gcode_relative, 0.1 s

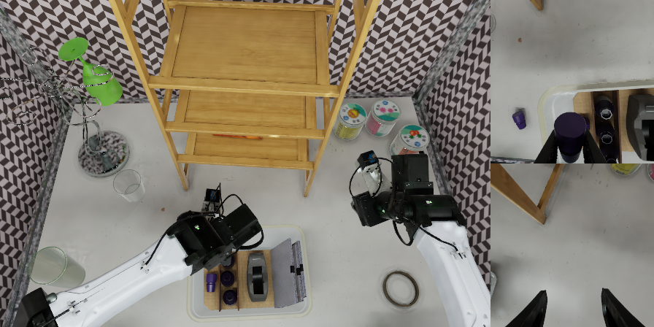R 319 -282 163, 43 14 -89, 34 -94 2, 56. L 230 86 155, 33 13 -94, -7 -98 -17, 25. Camera 15 -3 941, 47 0 -88, -2 -100 -1

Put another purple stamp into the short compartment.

T1 G91 G1 X0.0 Y0.0 Z0.0 A0.0 B0.0 C0.0 S56.5
T2 G91 G1 X-0.4 Y0.3 Z-5.9 A0.1 B-0.4 C0.6 S21.3
